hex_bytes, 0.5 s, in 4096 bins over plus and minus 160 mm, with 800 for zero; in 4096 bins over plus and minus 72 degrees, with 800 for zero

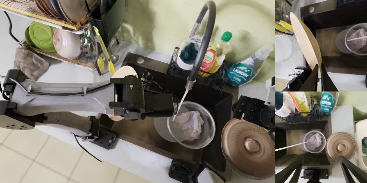R 362 453 148, 17 89 43, 93 1 -38, 91. L -9 520 208, 0 89 46, 90 20 -39, 8. Camera 907, 1 90 43, 100 -1 0

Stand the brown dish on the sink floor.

80080080080080080000F7F6A7AA9E79E877B92FFF
